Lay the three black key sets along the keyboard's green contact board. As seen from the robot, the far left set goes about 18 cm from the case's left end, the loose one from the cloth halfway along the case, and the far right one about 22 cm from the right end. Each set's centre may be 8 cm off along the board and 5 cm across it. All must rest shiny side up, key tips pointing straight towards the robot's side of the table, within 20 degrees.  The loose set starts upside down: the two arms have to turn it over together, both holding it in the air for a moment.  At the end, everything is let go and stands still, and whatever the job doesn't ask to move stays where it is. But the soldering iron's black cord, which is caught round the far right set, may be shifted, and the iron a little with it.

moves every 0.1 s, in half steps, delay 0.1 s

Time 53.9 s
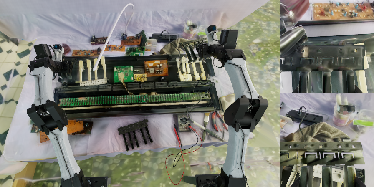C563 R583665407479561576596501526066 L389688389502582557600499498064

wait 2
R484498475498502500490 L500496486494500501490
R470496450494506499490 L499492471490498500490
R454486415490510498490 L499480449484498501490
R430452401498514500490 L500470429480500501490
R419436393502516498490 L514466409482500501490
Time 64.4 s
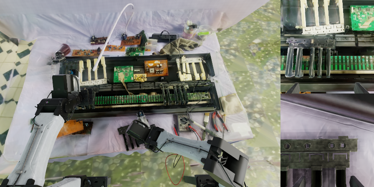C563 R502705300489591539595499530061 L432662332498582558600499505077

hold
R502500500500500500464
R502502498500500500464
R502500498500500500481
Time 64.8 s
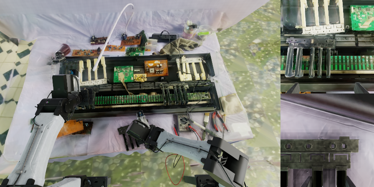C563 R502705300488591539595499531042 L432662332498582558600499505077

R502500500500500500486
R502500500500500500486
R502500500500500500486
R501478496499500506490 L514496492498502487500
R501454492500500514490 L527494484498504473500
R499418492499500528490 L547490472496506455500
R495382493499502542490 L566484461494508438500
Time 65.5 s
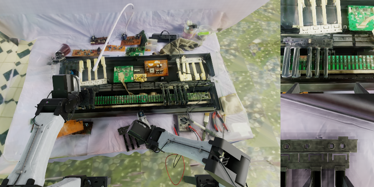C563 R503705299487592538595501531040 L434662331503582557600494504077

R484376509498506560490 L573474452496508428500
R480390521494508572490 L580466447497508422500
R481422529489508575490 L586462448498510418500
R474438532488508579490 L588460450496510416500
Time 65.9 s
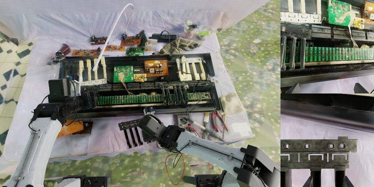C563 R505692300469587537594521528040 L442662327525580555595468503077

R464434532490508583490 L587456454498510416500
R455420535493506590490 L587452456500510417500
R452406541494506592490 L584446458502510417500
R452398545498506595490 L582440461504510416500
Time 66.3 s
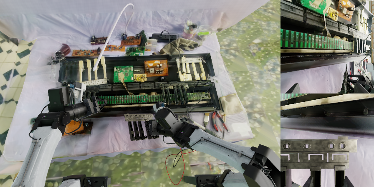C563 R508691305444576533583554515040 L455662318558565550573432504077

R454394545498506595490 L581436463506512416500
R456392543500506595490 L581432463506512416500
R460392544500506595490 L581428463508514418500
R464400543498506593490 L583420466510514419500
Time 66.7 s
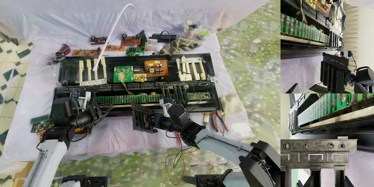C563 R507687311424555535561579505040 L464661313576543549546411508077

R471402540500504585490 L589418481512512427500
R474398536503504580490 L592414493517510436500
R479398529506502570490 L583416514520506457500
R482404523508500562490 L566426528519498471500
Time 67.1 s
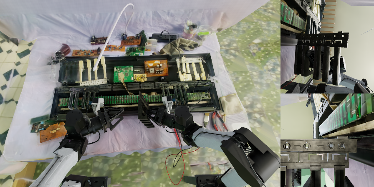C563 R505683317412527539527596495040 L481659307589514542511401510077

R487416516510500548490 L541434531519494483500
R490426510510498538490 L527446529516494489500
R491436505511498528490 L512454524515494493500
R493448503511498520490 L504462515513494494500
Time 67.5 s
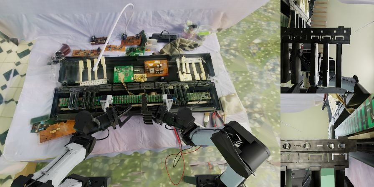C563 R504677320409510541509599494040 L489655310590506542503400507077

R494458501510498514490 L500468510511496496500
R494466501508498512490 L501470508511498498500
R494468501507498509490 L501472506511500498500
R494474501507498509490 L501472504511500498500
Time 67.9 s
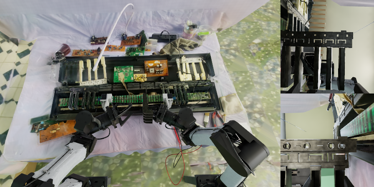C563 R504674320409505541504600496040 L489654311590504544502400506077

R496480501505498505490 L501476504509500497500
R496484501503498505490 L500482502506500499500
R496490501 L500488500
R498492502 L500492498
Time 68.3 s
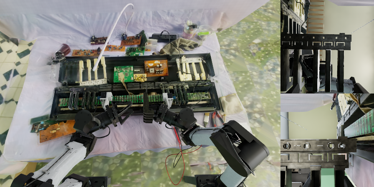C563 R503672320409502541501600497040 L489651312589502545501400503077

R498496502 L500496498
hold
hold
hold
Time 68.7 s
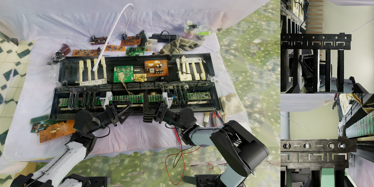C563 R503671320409501541500600498040 L489650312590502545501400502077

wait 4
L527498509502502500500
L548496516
L557498524502504500500
L534508524
L524510524
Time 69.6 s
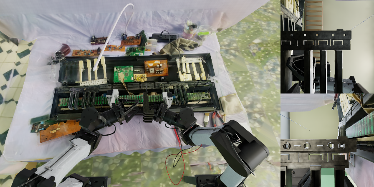C563 R503671320409501540500600498040 L497648313591501541501400501077

L523508520
L529506521
L525506519
L519508518
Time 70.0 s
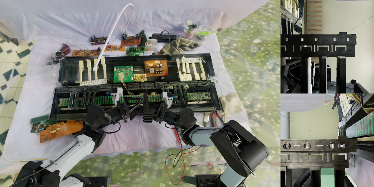C563 R503671320409501540500600498040 L501648315591501541501400501077

L515508517
L516508515
L516508515
L516508513
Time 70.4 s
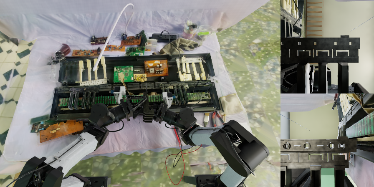C563 R503671320409501541500600498040 L504648316591502542501400501077

L510508512
L507508509
L503508509
L503508509
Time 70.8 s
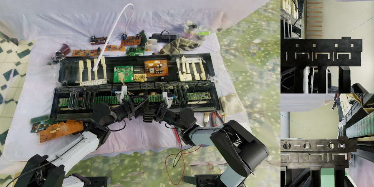C563 R503671320409501541500600498040 L505648317591502542501400501077

L501508506
L501508506
L501508504
L499506504
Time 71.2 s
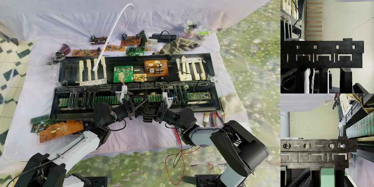C563 R503671320409501541500600498040 L506649318591502542501400501077

L500502502
hold
L500502500500500500470
L500502500500500500470
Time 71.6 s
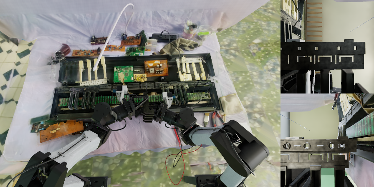C563 R503671320409501541500600498040 L506649318590501543501400501071

L498500500500500500483
L498500500500500500484
L498500500500500500484
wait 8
R502504500500500498516
R502504500500500498516
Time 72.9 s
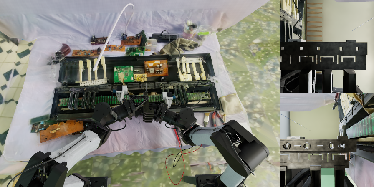C563 R503671320409501541500600498041 L506650318590502543501400501065

R515502494500500498512
R528498489
R545496483 L499506504499500508490
R556488481 L498508510500500514490
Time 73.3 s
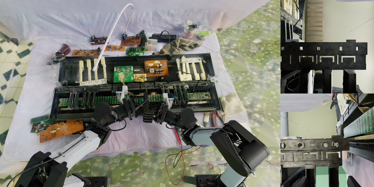C563 R505673320409503540502600496054 L506650318591502542502400502065

R571482476506500501500 L497516520501500529490
R580470469510498500500 L495518532501500539490
R585454468514496490540 L489532539499498555490
R584448470514496478540 L485550542494498568490
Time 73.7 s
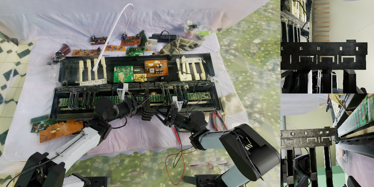C563 R517675317410507543504600493064 L506652321590513542514401500065

R574454472512496467522 L481566539491498578490
R566476473505496458500 L477584539486498583490
R559504474496496451500 L474608536481496586490
R558510480493496448500 L470616531479496590490
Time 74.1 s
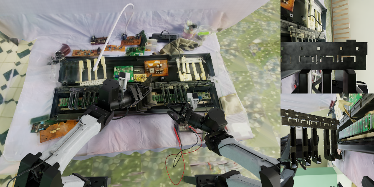C563 R530663315412514545517599502094 L506653331581538545544410497065

R560504480495498448500 L467610527481496590490
R563502476495498448500 L468596523483498588490
R566500473495498448500 L466590523483498588490
R567496475497500449500 L462588522483498588490
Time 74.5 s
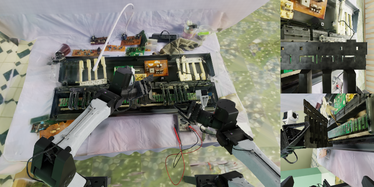C563 R538660314417532546537593502094 L505663338562565545572431501065

R569492475497500449500 L458586521483496588490
R571490476499500449500 L452584518483496590490
R567488475500500451500 L451584514484496584490
R561488474502500456500 L448584509485496579490
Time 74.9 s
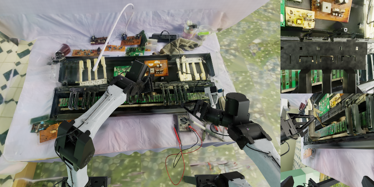C563 R549657313429553547560580500094 L504672348530585543594466502065

R551490476502500464500 L448588497485496564490
R544488481503500470500 L454586494487496551490
R533488487504500478500 L461570489490496535490
R524484490505500483500 L471552491492496523490
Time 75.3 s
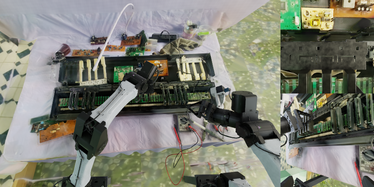C563 R556656311439565546572569499094 L501684350506591540600491504065

R515484494506500489500 L478534488493498517490
R511484498505500493500 L482530487494498513490
R506482499507500497500 L482530485492498513490
R506482501509500497500 L485528483492498513490
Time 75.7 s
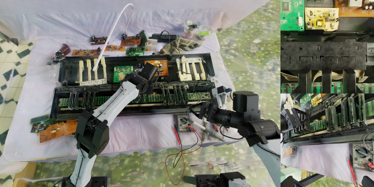C563 R558657310443568545576565498094 L500685351503591541600495504065

R504480503508500499500 L485526483492498513490
R504480503508500499500 L485526483492498511490
R504480503508500499500 L487524484490498510490
R502486500506500499500 L488520486490498509490
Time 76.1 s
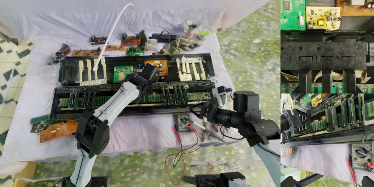C563 R558656310443568546576565499094 L499687351501592540600497504065

R502492500 L491512490493498505490
L496498497
L502488502
L503486505
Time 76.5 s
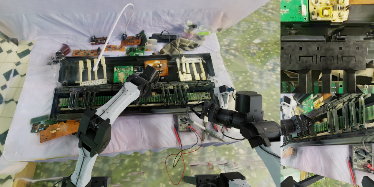C563 R558654310443567548577564501094 L497691348497593536600502504065

L503486505
L503488505
L502492502
L502492502
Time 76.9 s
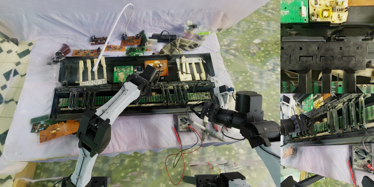C563 R558654310443567548577564501094 L497690349497593536600501504065

L502494502
L502494502
L502494502
L502504498
L503514494
L503524494
L501530492
L503518496502500498514
L502510498502500498514
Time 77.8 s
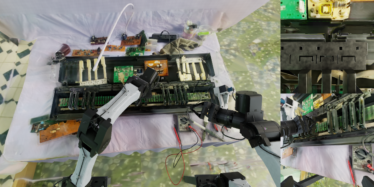C563 R558654310443567547577564501094 L498694348497593536600501505066

L502502498502500498511
L501498496
L498478487
L500456478
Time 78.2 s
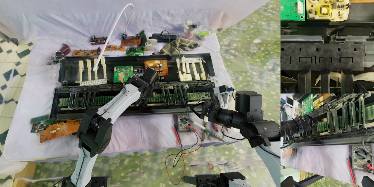C563 R558654310443567547577564501094 L498694349498593537600500505077

L496420463
L494388454
L483372446
L468374440
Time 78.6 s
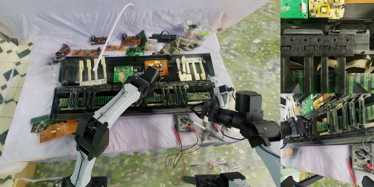C563 R558654310443567547577564501094 L499684345499593537600499505077

L460398436
L459416440495500505500
L468444452495500507500
L474460461495500505500
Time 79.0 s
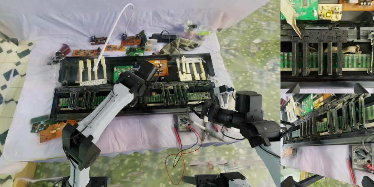C563 R558654310443567547577564501094 L495666338500592539600498505077

L482478473495500505500
L487488480
L492492486
L494494489
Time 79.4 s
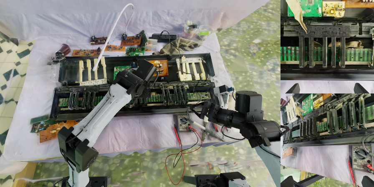C563 R558654310443567547577564501094 L493663335498593538600500505077

L495492491
L495492493
L497492493
L497492495
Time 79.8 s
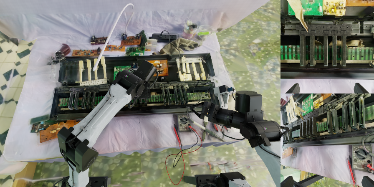C563 R558654310443567547577564501094 L493663334498593537600501505077

L498496498
hold
hold
hold
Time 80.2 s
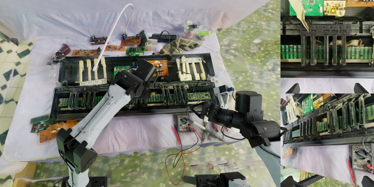C563 R558654310443567547577564501094 L492662334498593538600500505077

hold
hold
hold
hold
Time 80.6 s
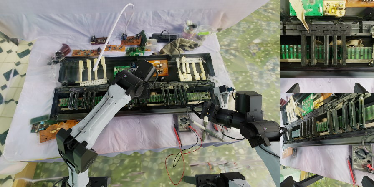C563 R558654310443567547577564501094 L492662334498593538600500505077

hold
hold
hold
hold
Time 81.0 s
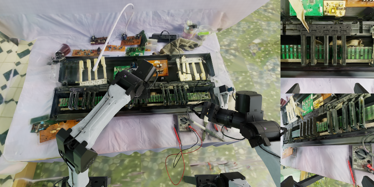C563 R558654310443567547577564501094 L492662334498593538600500505077

hold
hold
hold
hold
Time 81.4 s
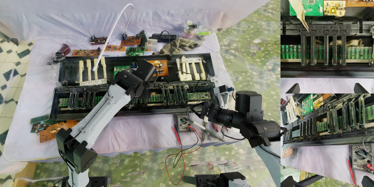C563 R558654310443567547577564501094 L492662334498593538600500505077

done
